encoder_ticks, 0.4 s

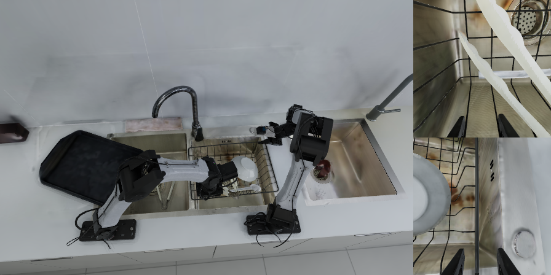R joints -19 121 78 -51 -41 -117, 379 -321 34, 16 63 -76, 97 4 24, 36. L joints -71 126 87 -50 0 -75, 137 -72 -6, 1 -1 -100, 7 -100 1, 36. Camera -187 -38 942, 54 -3 -84, -4 -100 1
1836,3423,2934,1470,1586,713,36,1244,3478,3036,1474,2045,1195,36

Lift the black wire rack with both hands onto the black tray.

1847,3443,2922,1509,1586,724,35,1244,3478,3036,1474,2045,1195,0
